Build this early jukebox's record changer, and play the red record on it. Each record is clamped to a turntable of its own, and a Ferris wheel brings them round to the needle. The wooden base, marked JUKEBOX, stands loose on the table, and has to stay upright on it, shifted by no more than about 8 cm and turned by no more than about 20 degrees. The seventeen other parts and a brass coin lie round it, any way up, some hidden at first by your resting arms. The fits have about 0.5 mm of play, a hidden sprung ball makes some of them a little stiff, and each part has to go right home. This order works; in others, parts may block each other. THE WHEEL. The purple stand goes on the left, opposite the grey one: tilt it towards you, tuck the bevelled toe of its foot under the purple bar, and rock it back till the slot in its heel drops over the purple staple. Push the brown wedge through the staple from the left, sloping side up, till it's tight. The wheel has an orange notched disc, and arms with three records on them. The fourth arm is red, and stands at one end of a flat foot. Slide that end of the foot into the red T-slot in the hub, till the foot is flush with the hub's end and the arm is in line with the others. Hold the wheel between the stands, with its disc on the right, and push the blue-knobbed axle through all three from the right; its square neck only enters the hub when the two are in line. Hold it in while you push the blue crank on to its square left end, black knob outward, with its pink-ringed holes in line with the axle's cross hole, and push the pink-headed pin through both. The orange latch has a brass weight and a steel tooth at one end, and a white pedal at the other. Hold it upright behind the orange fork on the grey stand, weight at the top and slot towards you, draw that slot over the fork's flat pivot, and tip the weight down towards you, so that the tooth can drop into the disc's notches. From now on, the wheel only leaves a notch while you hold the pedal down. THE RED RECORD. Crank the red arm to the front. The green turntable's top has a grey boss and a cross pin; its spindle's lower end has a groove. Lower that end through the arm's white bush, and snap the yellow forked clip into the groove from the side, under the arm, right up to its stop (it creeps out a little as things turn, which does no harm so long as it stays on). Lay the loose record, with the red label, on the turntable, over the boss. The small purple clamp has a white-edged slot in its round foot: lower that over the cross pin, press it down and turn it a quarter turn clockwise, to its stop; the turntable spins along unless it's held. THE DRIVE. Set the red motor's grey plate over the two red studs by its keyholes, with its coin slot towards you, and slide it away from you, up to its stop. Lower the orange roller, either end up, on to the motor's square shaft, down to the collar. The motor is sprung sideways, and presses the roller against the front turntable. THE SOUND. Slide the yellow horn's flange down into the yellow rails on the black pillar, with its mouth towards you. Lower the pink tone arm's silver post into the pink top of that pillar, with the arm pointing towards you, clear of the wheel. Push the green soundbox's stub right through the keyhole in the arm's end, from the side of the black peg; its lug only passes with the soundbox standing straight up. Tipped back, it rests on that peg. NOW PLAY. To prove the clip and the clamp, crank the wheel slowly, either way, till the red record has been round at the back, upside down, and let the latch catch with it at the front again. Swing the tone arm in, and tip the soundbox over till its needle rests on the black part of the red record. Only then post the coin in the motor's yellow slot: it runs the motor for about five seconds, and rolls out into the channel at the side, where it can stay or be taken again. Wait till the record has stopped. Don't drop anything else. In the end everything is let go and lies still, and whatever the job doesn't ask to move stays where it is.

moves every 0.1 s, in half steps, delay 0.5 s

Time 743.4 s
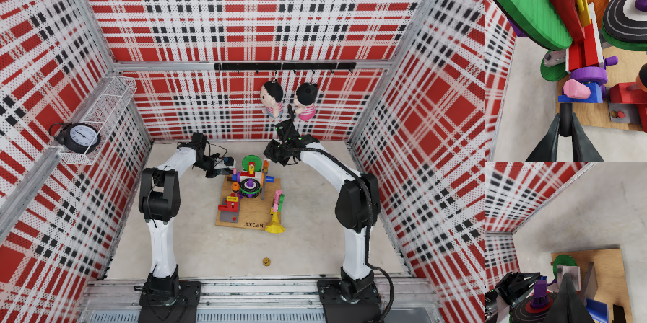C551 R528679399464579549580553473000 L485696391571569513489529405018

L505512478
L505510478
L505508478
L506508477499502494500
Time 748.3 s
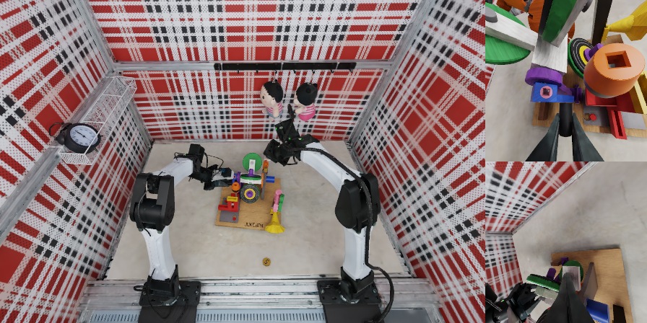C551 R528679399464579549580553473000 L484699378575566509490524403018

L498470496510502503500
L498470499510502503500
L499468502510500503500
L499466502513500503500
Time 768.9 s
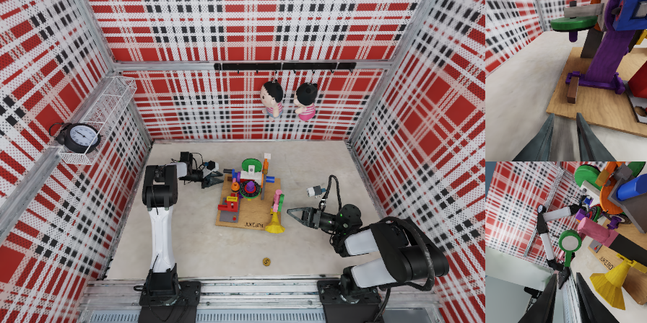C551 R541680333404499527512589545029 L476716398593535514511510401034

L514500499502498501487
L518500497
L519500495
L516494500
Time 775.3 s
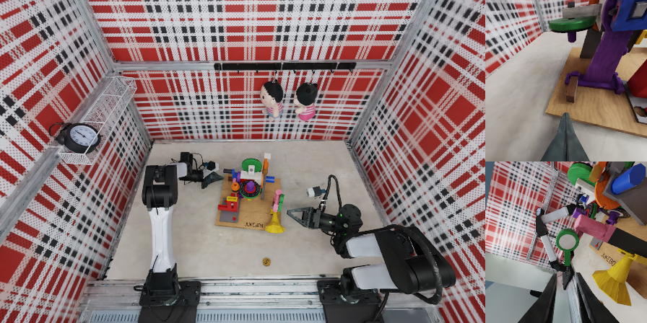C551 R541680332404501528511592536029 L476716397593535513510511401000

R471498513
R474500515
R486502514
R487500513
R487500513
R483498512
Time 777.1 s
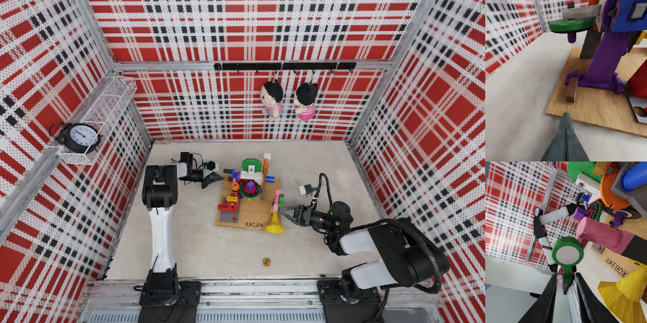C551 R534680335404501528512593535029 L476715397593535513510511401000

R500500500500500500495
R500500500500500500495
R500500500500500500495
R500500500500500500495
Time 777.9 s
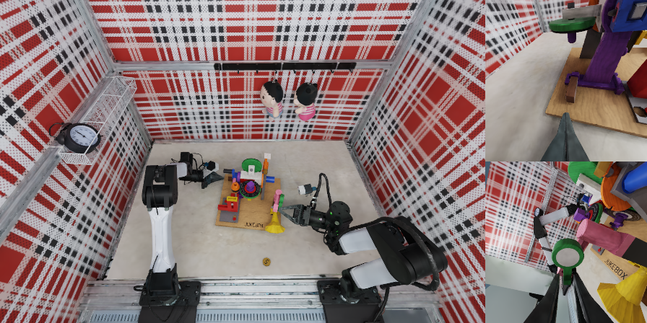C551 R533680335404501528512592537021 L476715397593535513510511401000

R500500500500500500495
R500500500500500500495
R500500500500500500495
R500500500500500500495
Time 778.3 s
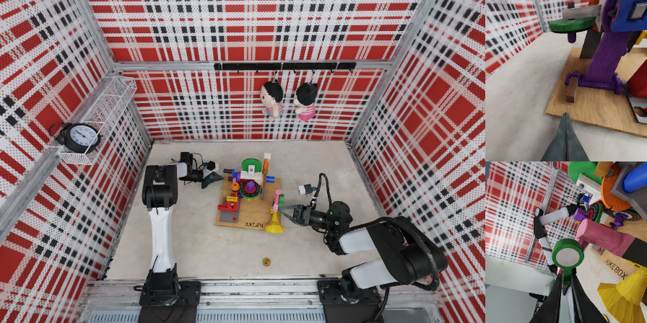C551 R533680335404501528512592537015 L476715397593535513510511401000

R500500500500500500495
R500500500500500500508
hold
hold
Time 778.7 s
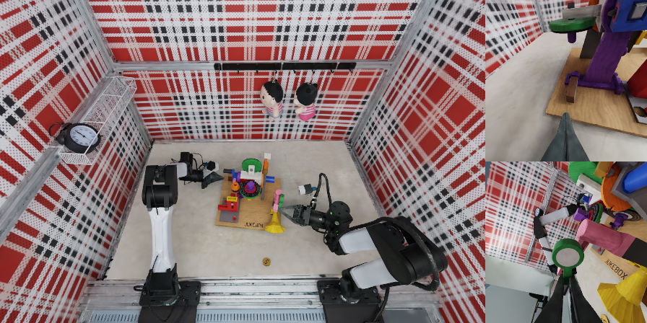C551 R533680335404501528512592537009 L476715397593535513510511401000

hold
R494500501500508500500
R487498503500516500500
R481498505500532500500
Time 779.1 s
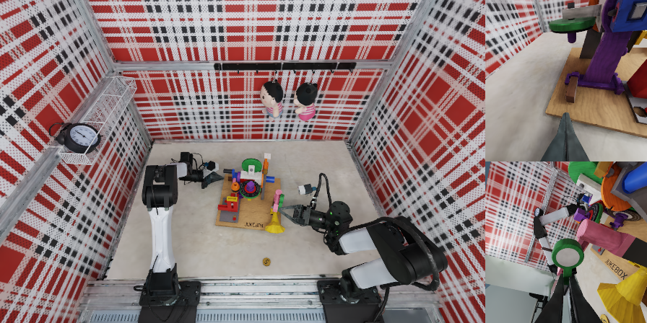C551 R533680335404501528512592537009 L476715397593535513510511401000

R479500506499546502500
R480500509500554500500
R481500513503556500500
R484500516505556497500
R487500515508556496500
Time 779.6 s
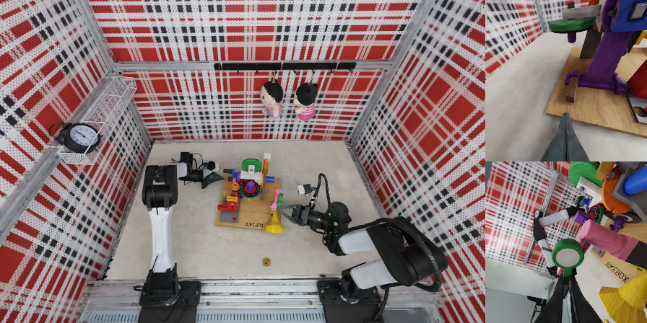C551 R532679336405501533513592537010 L476715397593535513510511401000

R489500517509556492500
R488498521512556489500
R487500523511554486500
R488500524511554483500
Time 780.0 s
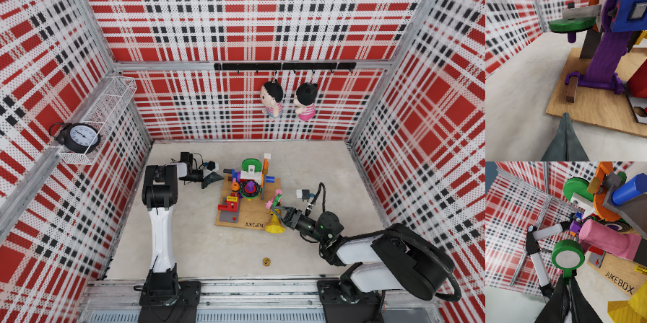C551 R526679337417501556524592533010 L476715397593535513510511401000

R491500524511552480500
R492500522511552478500
R494500523509550476500
R495500522509550474500
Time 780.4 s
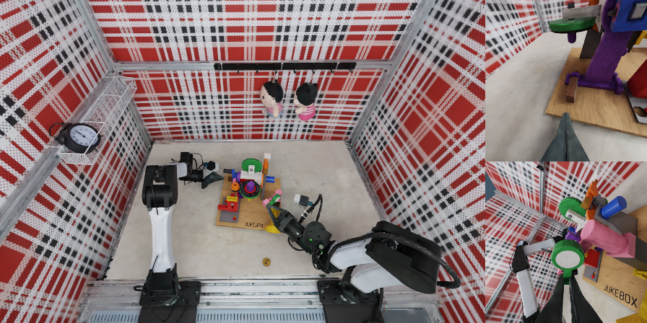C551 R522680340439501579538588528010 L476715397593535513510511401000

R497500523507550472500
R498502522507548469500
R499502523504548467500
R501504521501546464500
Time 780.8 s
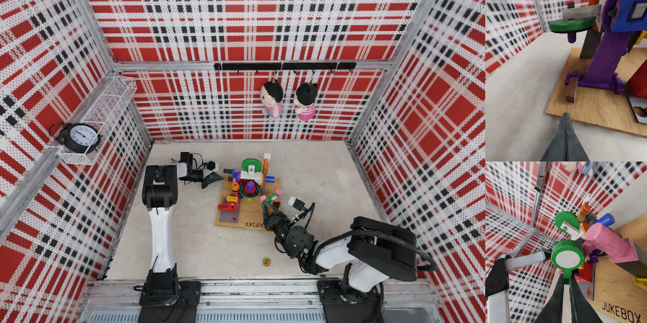C551 R520680343459501591551583522010 L476715397593535513510511401000

R502504520499544463500
R504508517496538463500
R505512512495532465500
R507512511494528466500
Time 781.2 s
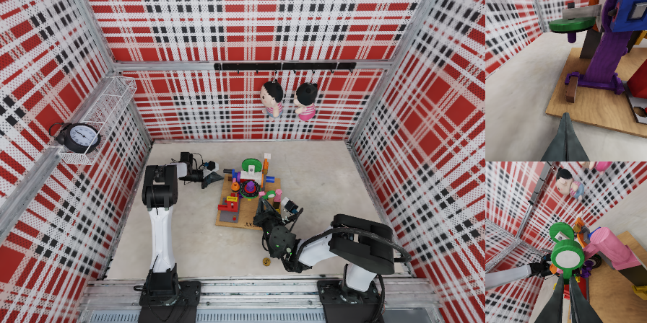C551 R518679347483501599565575510010 L476715397593535513510511401000

R507514514492528465500
R506514515491530467500
R507514511493522474500
R506514508494512479500
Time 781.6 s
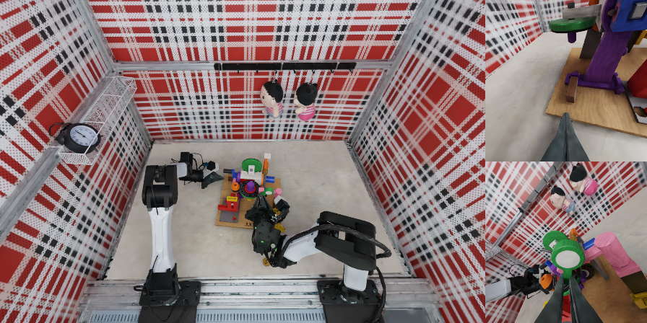C551 R517678351506500600575566496010 L476716397593535513510511401000

R507512504496504486500
R505512504496502489500
R505512504498502490500
R505512504496502492500
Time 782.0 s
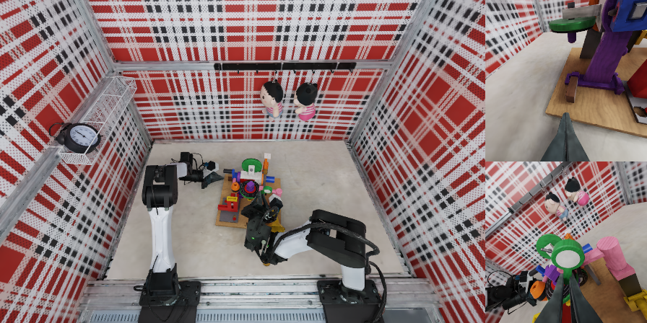C551 R517678353522501598581556482010 L476716397593535513510511401000

R503512503498502493500
R503512503497500495500
R503510503
R502510501
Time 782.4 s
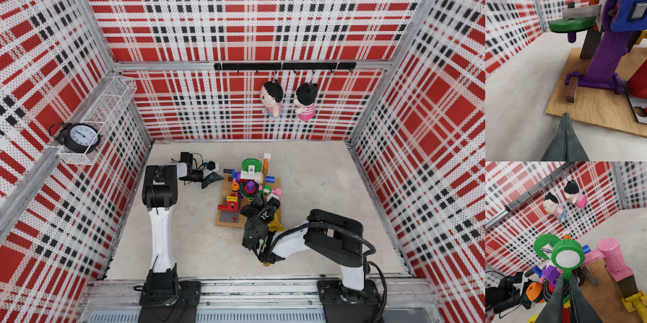C551 R517678353522501598582554481010 L476716397593535513510511401000

R503510500
R503508500
R503508500
R503508500496500486500
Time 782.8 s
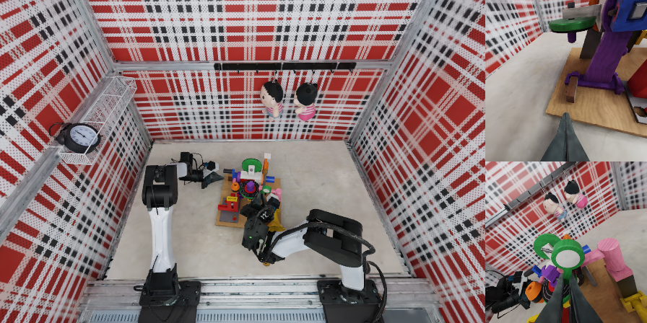C551 R517679353522501597583553481010 L476716397593535513510511401000

R503508500494498479500
R503508500491498464500
R501510498488498451500
R503510497486498442500
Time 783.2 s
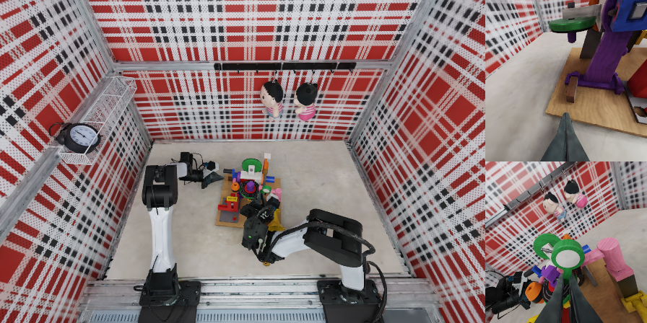C551 R517679353522501597582553481010 L476716397593535513510511401000

R503510497485498436500
R503510497484498435500
R503510497485498436500
R503510497485496436500
R503510497485496436500
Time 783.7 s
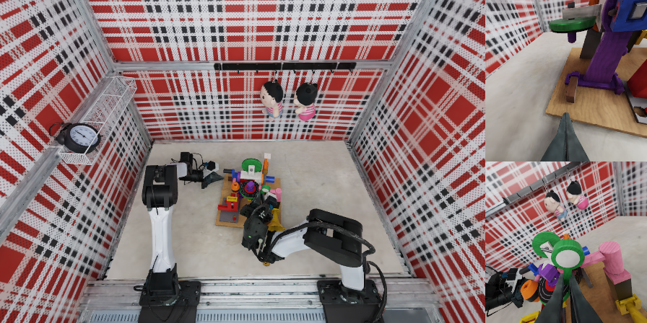C551 R517679353523501597588542479010 L476716397593535513510511401000

R503510497486498439500
R504510498486498439500
R504510498486498439500
R504510498486498439500
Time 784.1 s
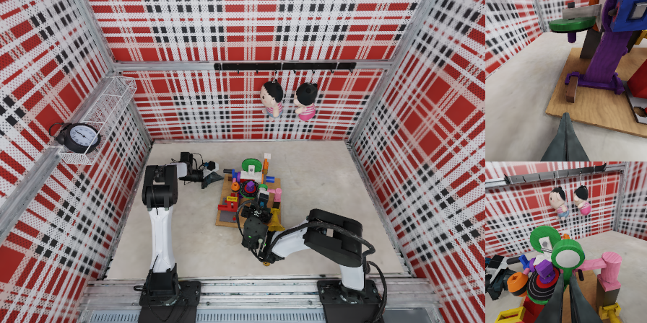C551 R518679353523501597596514477010 L476716397593535513510510401000

R504510498486498439500
R504510498487498440500
R503510497487498440500
R503510497487496440500
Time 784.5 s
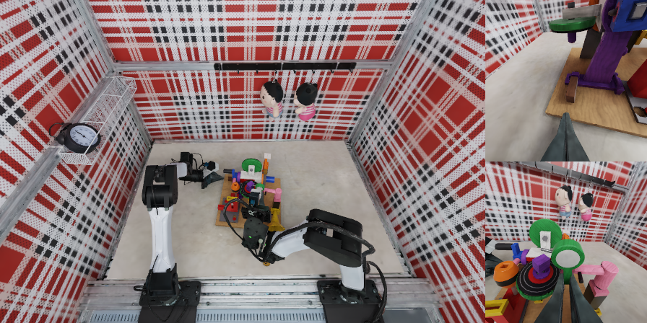C551 R518679353523501597596485477010 L476716397593535513510510401000

R503510497486496439500
R501510498486496439500
R501510498486496439500
R501510498486496439500
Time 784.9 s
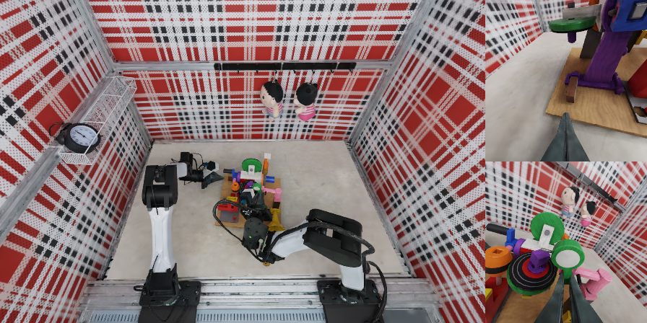C551 R518679353524500597588458478010 L476716397593535513510510401000

R501510498486496439500
R501508498487496437500
R501510498484496435500
R501510498485496436500
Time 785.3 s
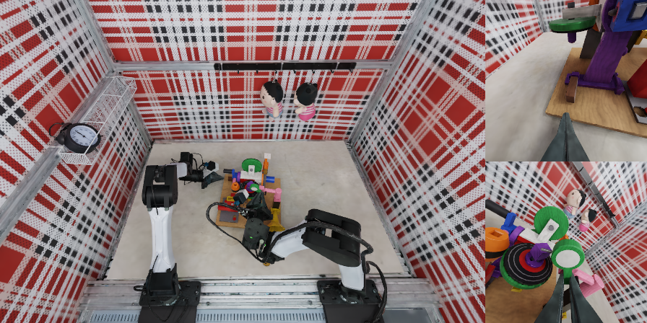C551 R519678353524500597573434482010 L476716397593535513510510401000

R500510500485496436500
R501510498485496436500
R501510498487496437500
R501510498486496439500
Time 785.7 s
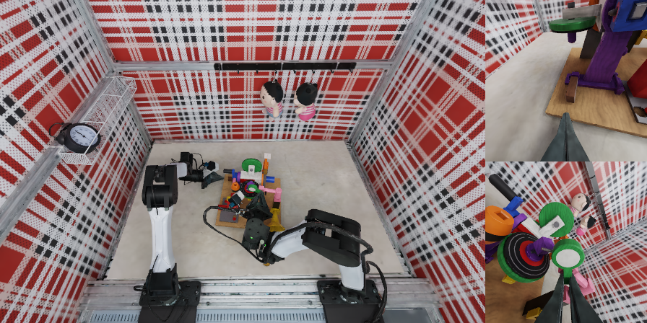C551 R519678353524500597553416486010 L476716397593535513510510401000

R500510500490496455500
R500510500493494471500
R500510500496494483500
R500510500496494489500
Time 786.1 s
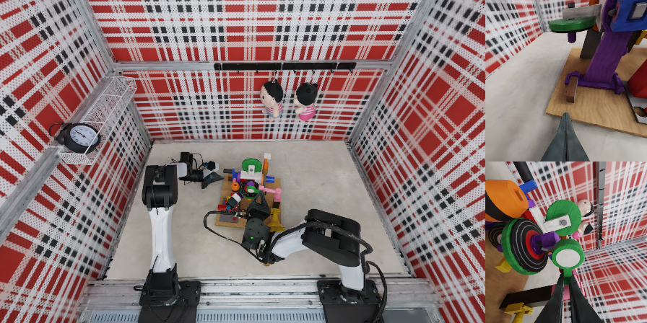C551 R519678353524499597527404493010 L476716397593535513510510401000

R500512500498494490500
R500510500498494490500
R501510498499494492500
R501510498498496493500
